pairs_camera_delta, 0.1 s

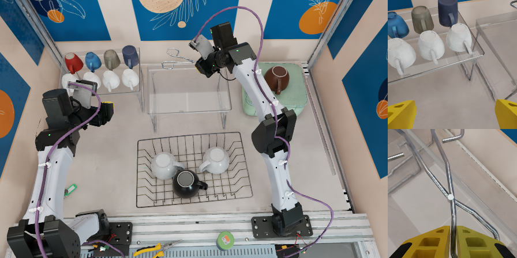R 24 -236 973, -49 -8 87, 64 -71 30, 5. L -309 -85 855, 20 -48 85, 97 20 -12, 70. Camera 964, 0 -49 -87

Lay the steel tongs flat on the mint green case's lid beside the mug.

R: position x=+91 y=-38 z=-23 rotation rx=+0.2 ry=+12.5 rz=+26.5 grip=-5 | L: position x=+0 y=+0 z=+0 grip=-1
